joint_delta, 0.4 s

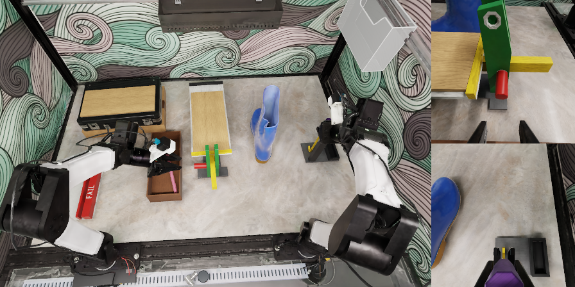R joints -25 72 53 -30 -17 -19, 331 -398 175, 69 2 -72, 2 -100 0, 20. L joints -15 90 44 -17 59 58, 261 85 116, 2 -89 -45, -100 -3 2, 31. Camera -124 -23 853, 52 -2 -85, -5 -100 -1

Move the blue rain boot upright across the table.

R499500500501498500522 L500500500500500500499
